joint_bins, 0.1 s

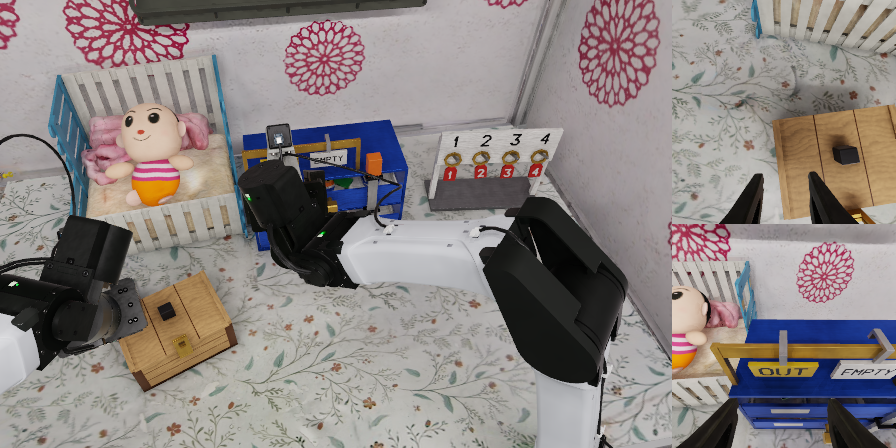R joints 45 108 75 8 43 17, 446 -19 202, 95 -1 -30, -1 -100 0, 68. L joints -23 73 52 -42 -19 -34, 295 236 134, 54 13 -83, 25 -97 1, 35. Camera -119 2 745, 65 -12 -76, -18 -98 0

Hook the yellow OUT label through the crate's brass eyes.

128 128 129 128 128 128 192 128 128 128 128 128 128 99
